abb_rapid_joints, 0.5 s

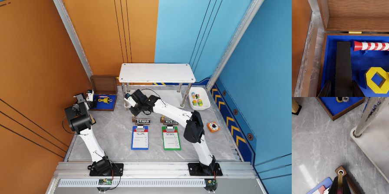R joints 53 126 119 -45 0 1, 343 158 161, 37 49 -79, 80 -61 0, 8. L joints 29 127 81 1 22 21, 517 515 26, 76 -2 -65, -3 -100 0, 32. Camera -143 75 863, 65 -1 -76, -1 -100 1
T_ROB_R: MoveAbsJ [53.4,125.7,119.4,-45.1,0.4,0.5], vmax, fine, tool0;
T_ROB_R: g_MoveTo 7.5;
T_ROB_L: MoveAbsJ [29.3,127.1,80.8,1.3,22.5,20.8], vmax, fine, tool0;
T_ROB_L: g_MoveTo 31.9;

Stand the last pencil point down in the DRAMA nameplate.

T_ROB_R: MoveAbsJ [53.4,125.1,115.9,-42.4,0.4,0.8], vmax, fine, tool0;
T_ROB_R: g_MoveTo 0.0;
T_ROB_L: g_MoveTo 32.1;
